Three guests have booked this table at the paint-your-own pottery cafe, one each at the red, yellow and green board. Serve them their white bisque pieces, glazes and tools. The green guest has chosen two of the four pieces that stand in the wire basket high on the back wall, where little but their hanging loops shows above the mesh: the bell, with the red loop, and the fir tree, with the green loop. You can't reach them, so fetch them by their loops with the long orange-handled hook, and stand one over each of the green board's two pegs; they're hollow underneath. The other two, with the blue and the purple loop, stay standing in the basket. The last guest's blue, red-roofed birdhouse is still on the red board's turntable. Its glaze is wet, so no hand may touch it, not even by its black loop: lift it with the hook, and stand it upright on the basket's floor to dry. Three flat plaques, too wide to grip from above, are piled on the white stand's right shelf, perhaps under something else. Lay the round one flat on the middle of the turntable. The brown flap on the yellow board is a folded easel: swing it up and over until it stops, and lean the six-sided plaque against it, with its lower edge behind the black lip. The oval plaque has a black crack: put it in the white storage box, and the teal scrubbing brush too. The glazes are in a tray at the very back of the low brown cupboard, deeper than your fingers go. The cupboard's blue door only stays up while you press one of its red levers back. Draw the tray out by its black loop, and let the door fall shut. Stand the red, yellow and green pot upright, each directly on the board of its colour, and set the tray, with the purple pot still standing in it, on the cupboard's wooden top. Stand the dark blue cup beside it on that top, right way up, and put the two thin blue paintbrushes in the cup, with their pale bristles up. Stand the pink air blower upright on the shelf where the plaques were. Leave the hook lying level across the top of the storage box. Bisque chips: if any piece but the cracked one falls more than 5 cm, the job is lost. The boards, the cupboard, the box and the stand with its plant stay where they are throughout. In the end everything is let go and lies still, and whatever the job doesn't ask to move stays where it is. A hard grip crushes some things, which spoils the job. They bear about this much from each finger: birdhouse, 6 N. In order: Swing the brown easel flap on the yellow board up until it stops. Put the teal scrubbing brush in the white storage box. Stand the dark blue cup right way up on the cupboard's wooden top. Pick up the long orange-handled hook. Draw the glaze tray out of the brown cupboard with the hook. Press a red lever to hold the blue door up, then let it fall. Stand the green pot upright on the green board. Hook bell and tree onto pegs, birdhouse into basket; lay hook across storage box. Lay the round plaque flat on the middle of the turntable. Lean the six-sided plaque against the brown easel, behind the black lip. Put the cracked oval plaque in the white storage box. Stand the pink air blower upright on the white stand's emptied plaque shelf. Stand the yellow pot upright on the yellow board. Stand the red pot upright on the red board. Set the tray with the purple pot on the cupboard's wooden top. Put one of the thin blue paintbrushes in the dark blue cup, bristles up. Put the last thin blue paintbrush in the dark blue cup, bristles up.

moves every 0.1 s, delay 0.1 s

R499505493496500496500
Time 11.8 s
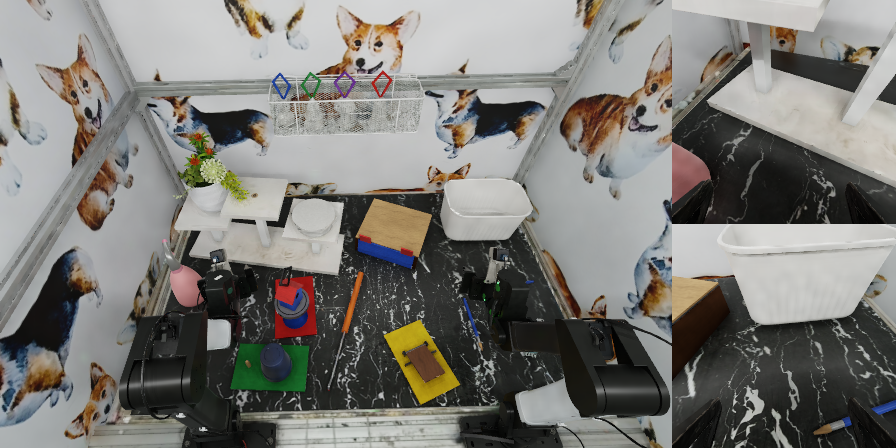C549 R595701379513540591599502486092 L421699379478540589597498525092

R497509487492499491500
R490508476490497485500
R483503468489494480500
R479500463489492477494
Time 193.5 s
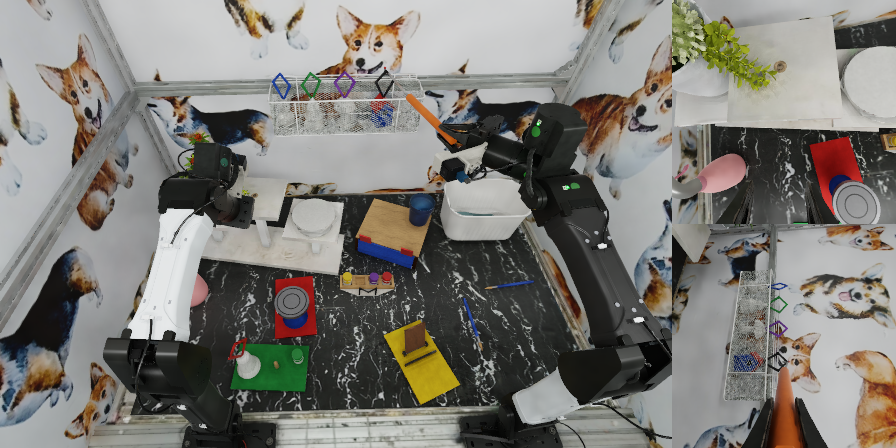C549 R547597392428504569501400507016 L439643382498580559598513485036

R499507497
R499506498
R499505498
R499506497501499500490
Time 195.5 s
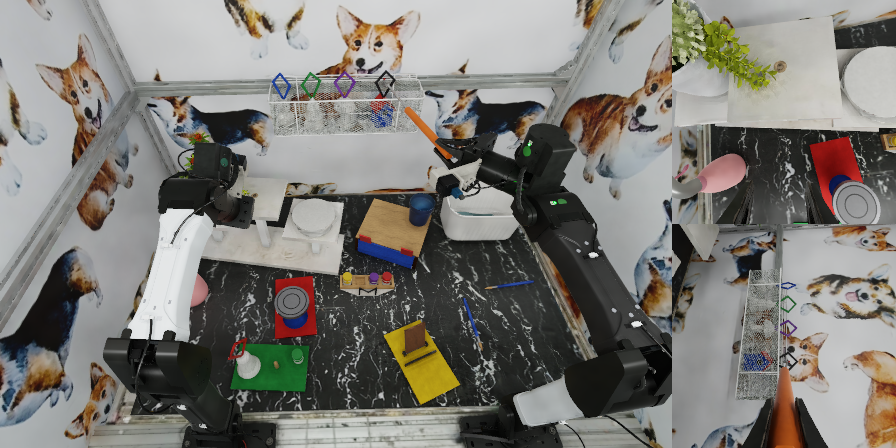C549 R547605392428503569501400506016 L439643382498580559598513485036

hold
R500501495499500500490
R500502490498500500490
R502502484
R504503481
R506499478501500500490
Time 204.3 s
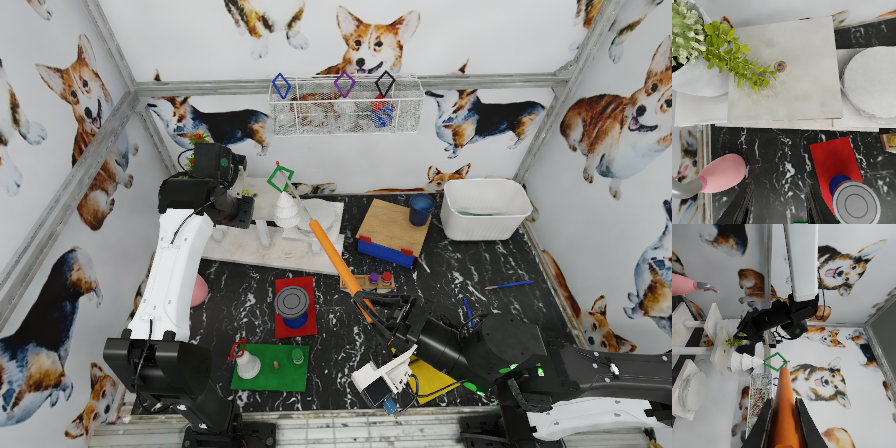C549 R504614311414488550508401490016 L439643382498580559598513485036

R510512474502501508490
R510512474501500508490
R509514475501500506490
R508516476501500505490
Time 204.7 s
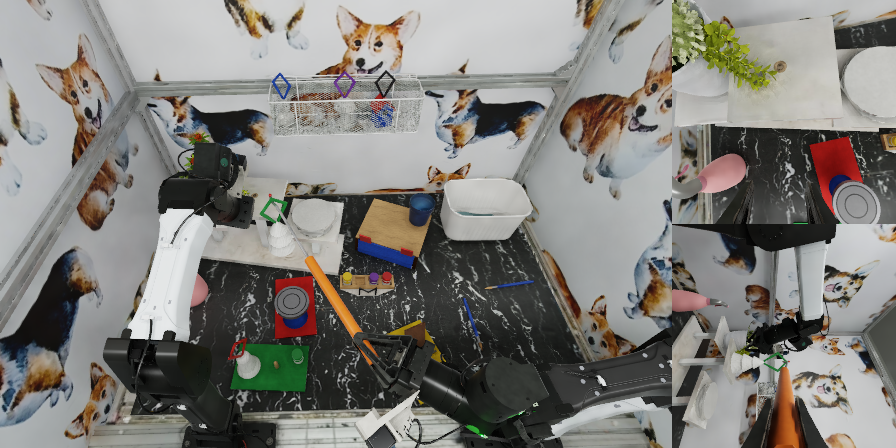C549 R503622299413487547509401490016 L439643382498580559598513485036

R507517475500499505490
R506512485500500505490
R504515485500500503490
R503519482499499502490
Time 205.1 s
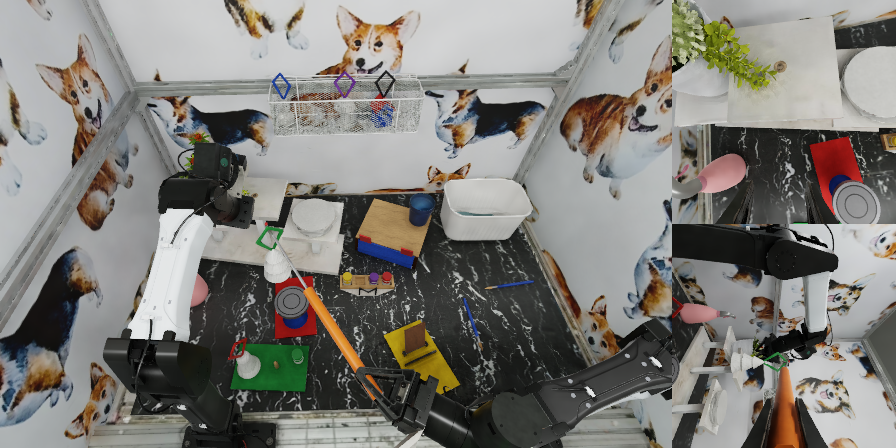C549 R504629290411486544511401491016 L439643382498580559598513485036

R503525476498497501490
R502531475498496498490
R502532477496496498490
R502528482495497498490
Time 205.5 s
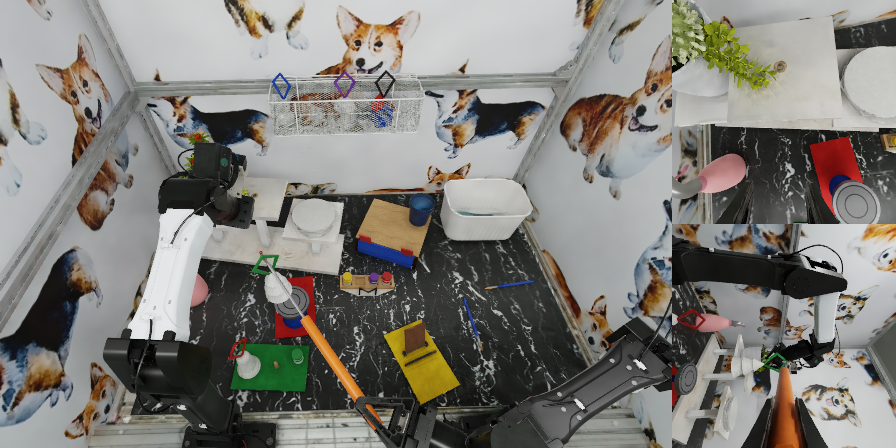C549 R504637281409489540508401492016 L439643382498580559598513485036

R502532483494497496490
R502534484493498495490
R502532487494498495490
R501534489494498493490
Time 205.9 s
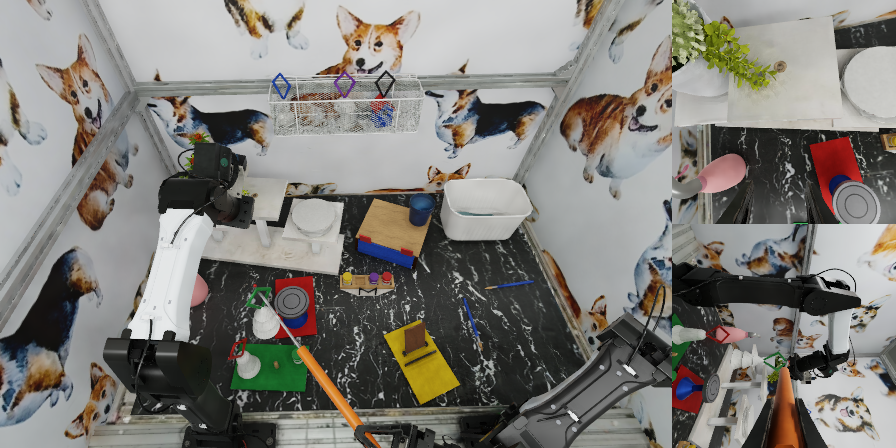C549 R503645274407495536505400498016 L439643382498580559598513485036

R502531492494499493490
R502529492494499493490
R502522495496499495490
R502518497496499496490
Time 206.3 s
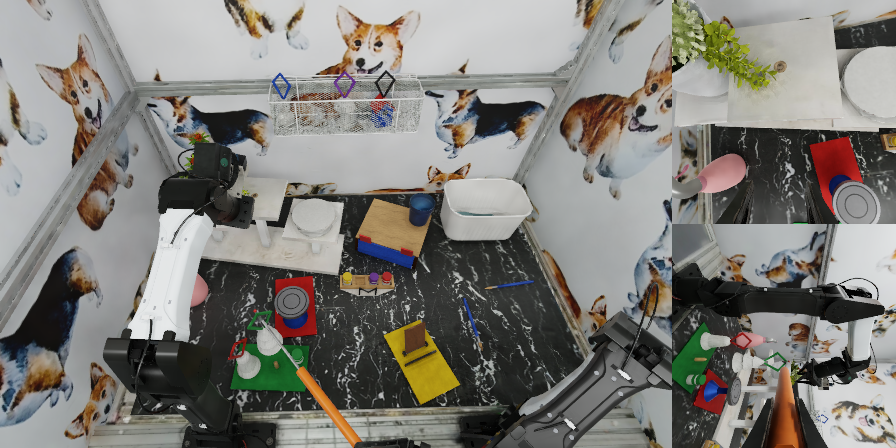C549 R503653270406503534499400505016 L439643382498580559598513485036

R502514498496499497490
R501514496496499496490
R501514495497498496490
R500510497498498497490
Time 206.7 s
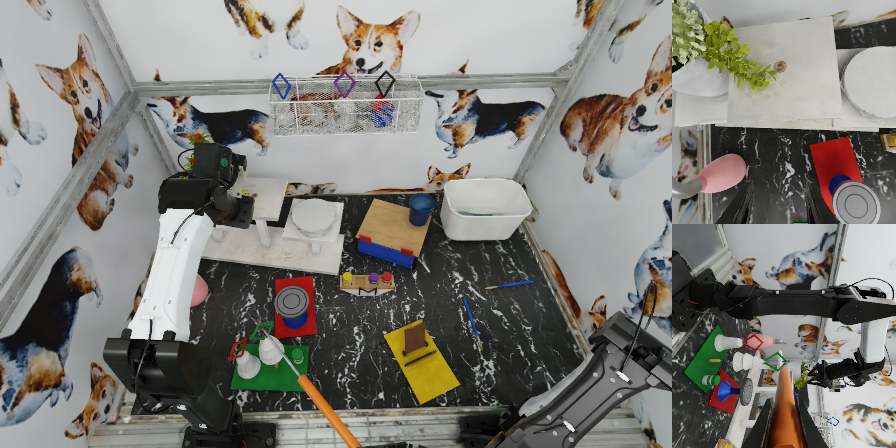C549 R504658269406508533494401509016 L439643382498580559598513485036

R500507498497499498490
R500507498496499498490
R500508498496499498490
R500505498497499499490
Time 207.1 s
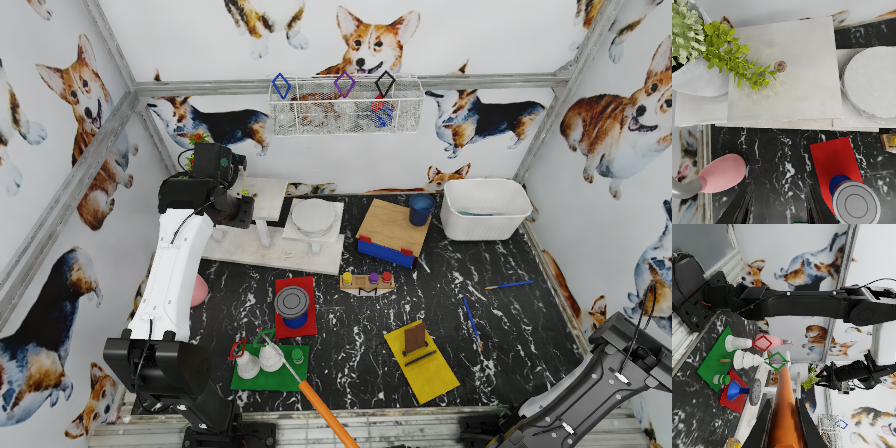C549 R504660268406511532492401512016 L439643382498580559598513485036

R500502498
hold
hold
hold
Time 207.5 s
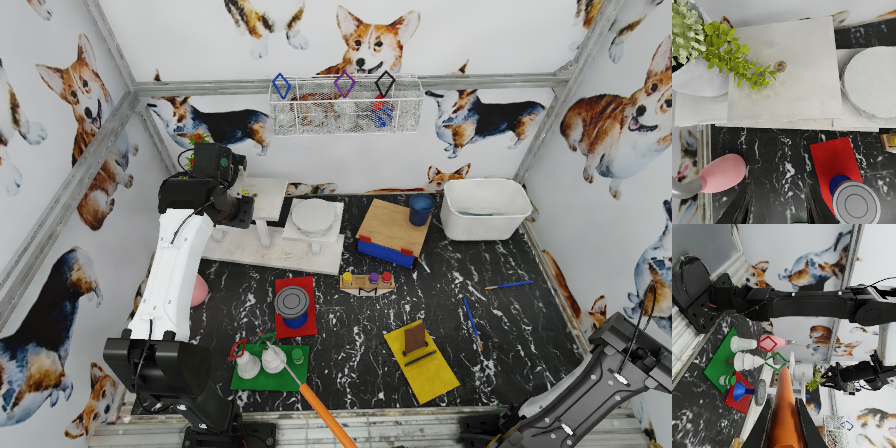C549 R504661268406513532491401514016 L439643382498580559598513485036

hold
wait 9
R500503501498500502490
R500507501497500504490
R500518503498500502490
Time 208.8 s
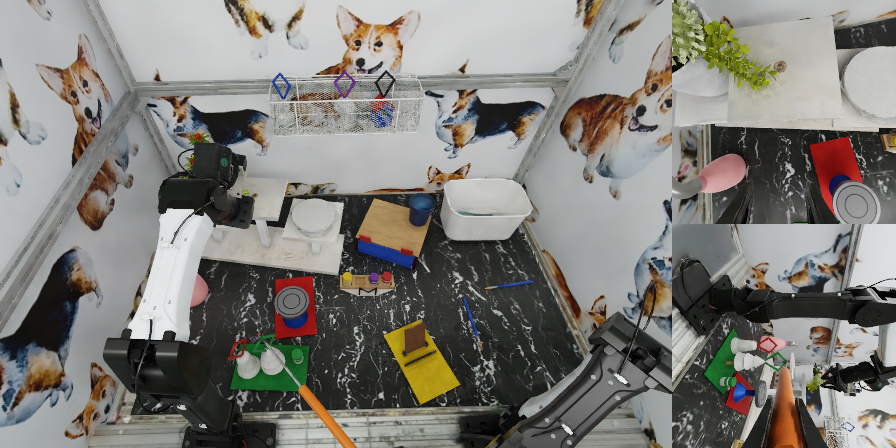C549 R503661268406512531492401515016 L439643382498580559598513485036

R501530506500501499490
R500531505
R500528504
R500521504
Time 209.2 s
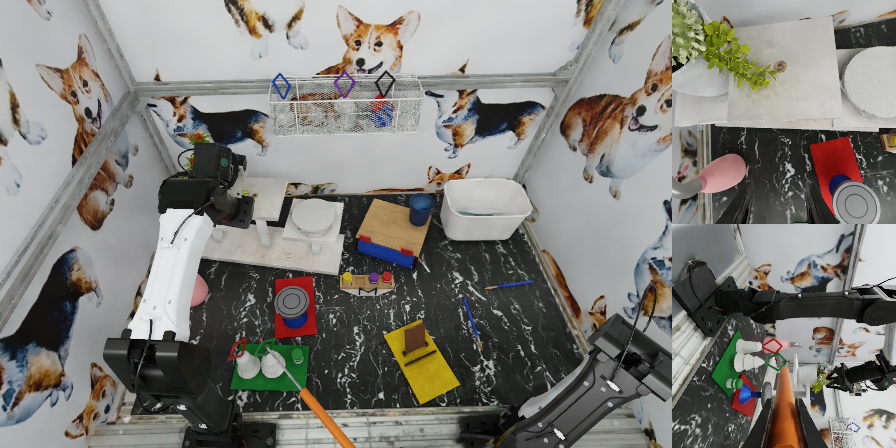C549 R504667268405512530492401515016 L439643382498580559598513485036

R499518504499501501490
R499521504
R499523505
R500523506
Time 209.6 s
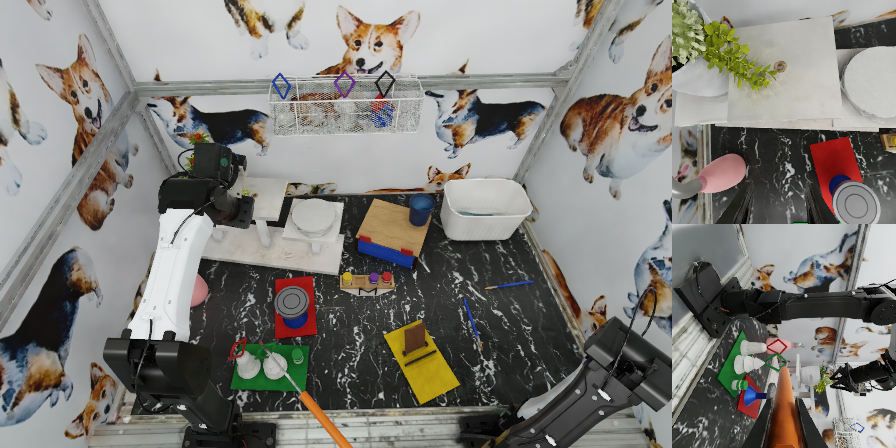C549 R503671267405511530493401516016 L439643382498580559598513485036

R500519506
R501518505501501499490
R501520504
R501519505502500497490
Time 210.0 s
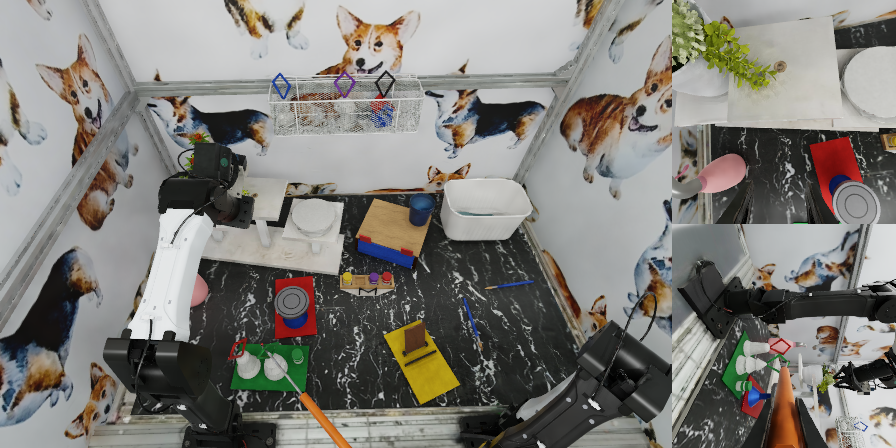C549 R503674268405510530495401517016 L439643382498580559598513485036

R501520505502501496490
R501519505503501496490
R501519505503501496490
R502518506502501496490
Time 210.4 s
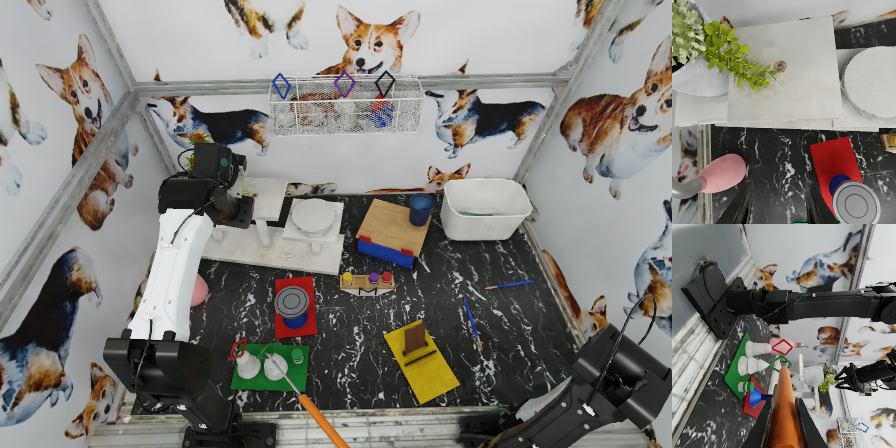C549 R503676267405510530494401516016 L439643382498580559598513485036

R503515506502501496490
R503515506502501496490
R503515506502501496490
R503515506502501496490
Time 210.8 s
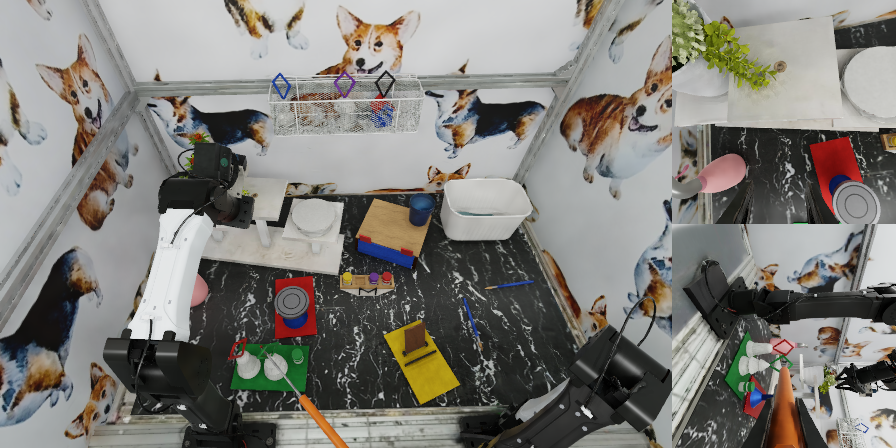C549 R503676268405510530494401515016 L439643382498580559598513485036

R502513505502501497490
R501509503
R500504501
hold
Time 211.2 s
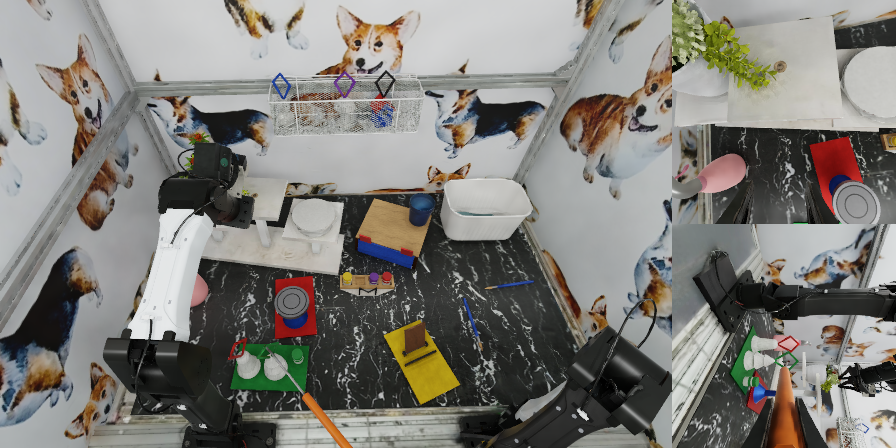C549 R503680269406513531491401513016 L439643382498580559598513485036

hold
hold
hold
hold
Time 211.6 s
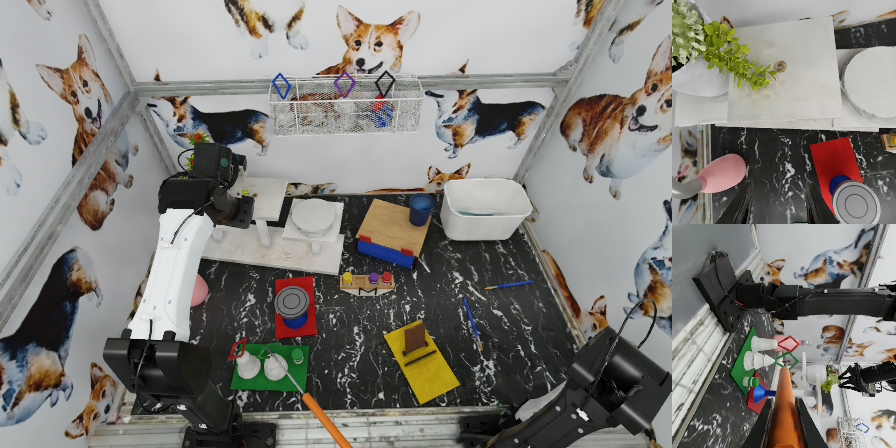C549 R503680269406512531491401514016 L439643382498580559598513485036

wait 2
R502500496499501500490 L507502505500500502500
R504499492499502500490 L513502509500501503500
R507498491 L525506516500503505500
R509497489 L533510522499504506500
R508495490 L533513524499504506500
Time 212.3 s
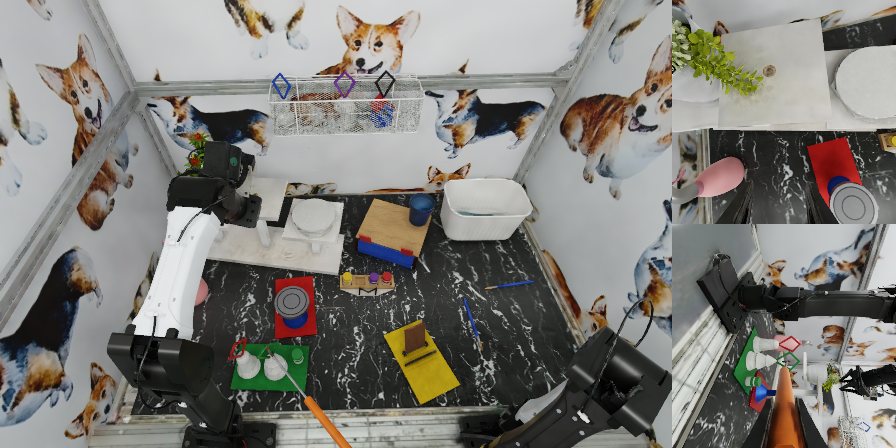C549 R505680267406513531491401514016 L444644384498581559597516481036

R508494492 L532513524500503506508
R508492492499503501490 L531512524501503506508
R508492492499503502490 L534511525501504506500
R506491495499503502490 L524507520501503505500
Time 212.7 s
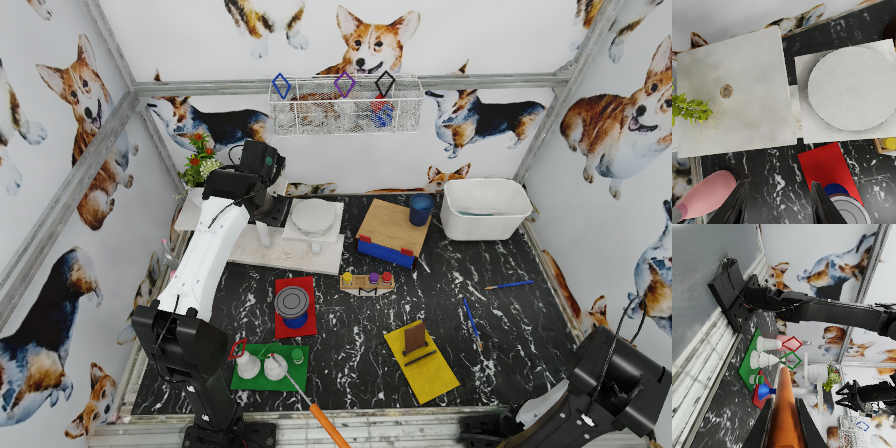C549 R508681264406514531490401513016 L458649391498582557594522472044

R508490497499504502490 L524510520501503505500
R511490498500506502490 L526512520501504506500
R512490497500506503490 L529512521501504506500
R521490506502508503490 L530517522501505506500
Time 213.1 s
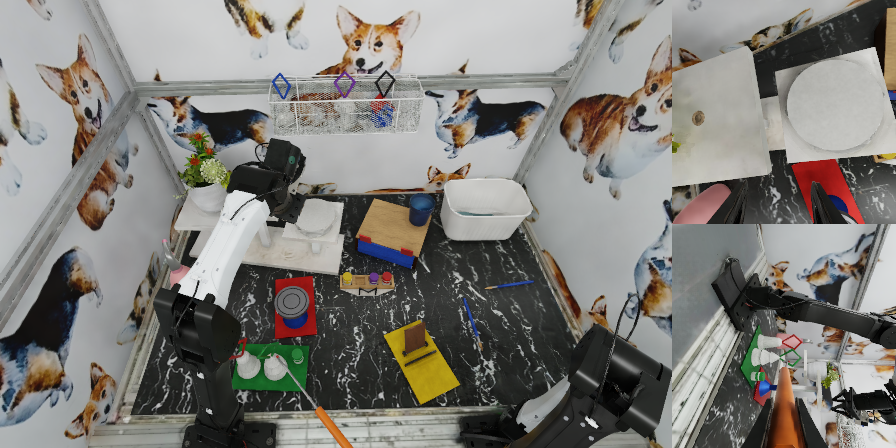C549 R510681262406513533491401513016 L465652395497582557592525468044

R530491515504510503490 L527520521500505506500
R530491530505512502490 L519517519500504505500
R525494544506514501490 L514514517501503504500
R519496551506514499490 L510512514501502504500
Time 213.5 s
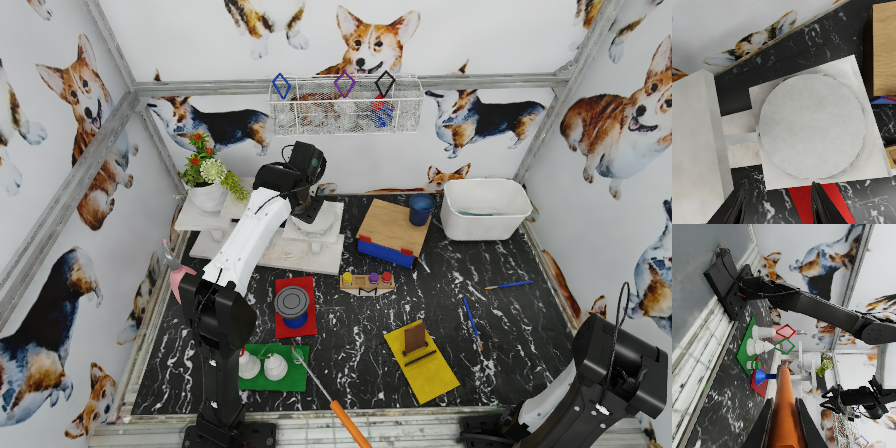C549 R517678265408509538495401513016 L473658400497583556589528463044

R515496552506513498490 L508510512501501503500
R513496549506511497490 L508511512500501503500
R511498545507509497490 L507511511500501503500
R510500542507508496490 L506510509500501503500
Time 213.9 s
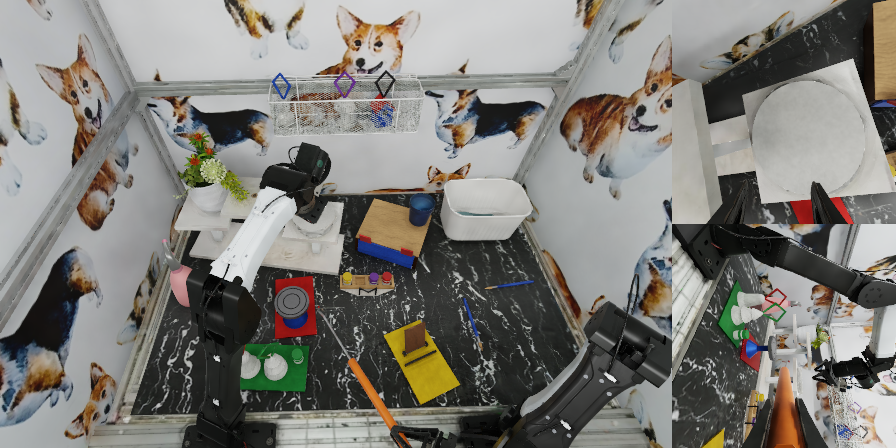C549 R521676282415507552500401513016 L475660403497583556588529462044

R509500540507507495490 L505509508500501503500
R508497540505507497490 L505508507
R508497540505506497490 L504507507
R509499539505506496490 L504506506
